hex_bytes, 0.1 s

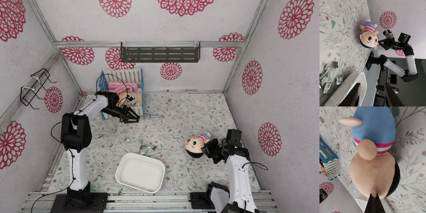R 216 760 344, -42 77 48, 38 63 -68, 1. L -135 690 487, 93 27 -24, 24 -96 -16, 35. Camera 889, -1 77 64, 100 2 0

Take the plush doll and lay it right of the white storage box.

80181581E80D7FD7FBFFF8008008008008008009BD
